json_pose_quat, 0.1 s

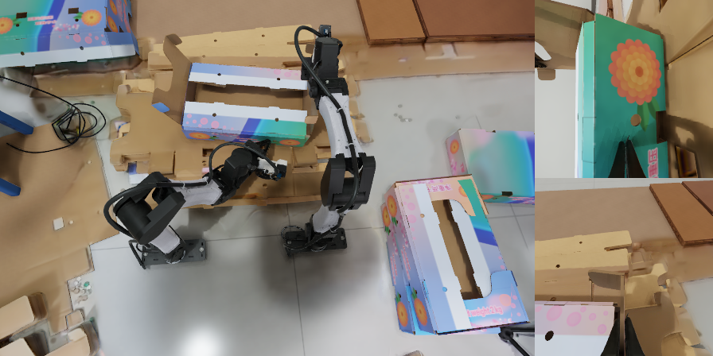R 502 -256 288, 84 -12 -52, -13 -99 2, 3. L 304 -92 150, 74 -61 -28, -30 8 -95, 0. Camera -151 -29 1017, 36 -6 -93, -8 -100 3
{"right": {"position": [0.502, -0.256, 0.288], "rotation": [0.040, 0.871, -0.054, 0.488], "gripper": 0.003}, "left": {"position": [0.304, -0.092, 0.150], "rotation": [0.220, -0.388, 0.700, -0.558], "gripper": 0.000}}

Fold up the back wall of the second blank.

{"right": {"position": [0.502, -0.254, 0.286], "rotation": [0.032, 0.872, -0.058, 0.485], "gripper": 0.000}, "left": {"position": [0.305, -0.092, 0.150], "rotation": [0.223, -0.388, 0.699, -0.557]}}
